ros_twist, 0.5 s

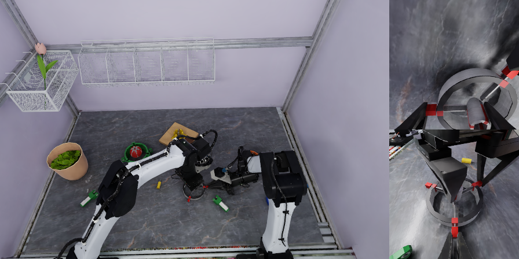R 286 -130 22, -7 91 -41, 100 8 1, 7. L 301 -47 30, 0 -5 -100, -80 -60 3, 68. Camera -106 -60 888, 63 -1 -78, -2 -100 -1

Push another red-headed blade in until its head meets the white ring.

right_twist: {linear: {x: 0.002, y: -0.002, z: -0.004}, angular: {x: -0.02, y: 0.00, z: 0.00}}
right_gripper: {position: 0.000}
left_twist: {linear: {x: 0.001, y: 0.000, z: -0.006}, angular: {x: 0.00, y: 0.00, z: 0.00}}
left_gripper: {position: 0.062}
